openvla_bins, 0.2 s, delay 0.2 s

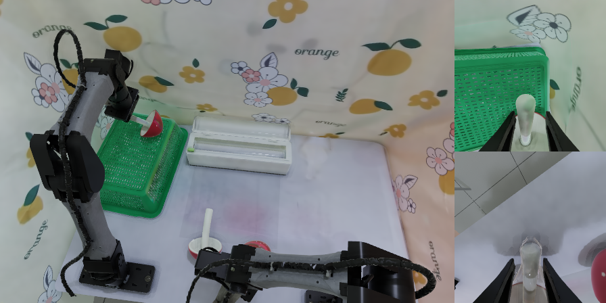R 33 351 760, 1 51 86, -79 -52 32, 42. L -311 -118 881, -13 27 95, 27 -91 30, 42. Camera 864, 0 -52 -86

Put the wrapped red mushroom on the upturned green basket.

127 106 97 128 126 131 101 138 131 101 133 133 144 136
